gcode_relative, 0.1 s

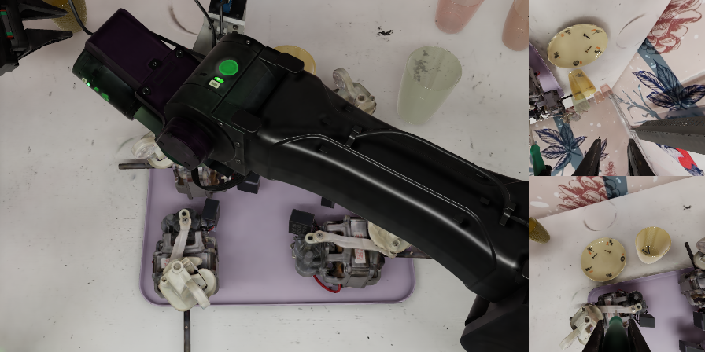R 341 54 236, 69 0 -72, -17 -97 -16, 19. L 456 250 223, 50 -68 -54, 85 25 47, 22. Camera -2 1 728, 44 -1 -90, -1 -100 0

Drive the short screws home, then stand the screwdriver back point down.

T1 G91 G1 X-0.9 Y0.8 Z-0.2 A0.0 B0.0 C0.0 S0.0
T2 G91 G1 X0.0 Y0.0 Z0.0 A0.0 B0.0 C0.0 S22.1
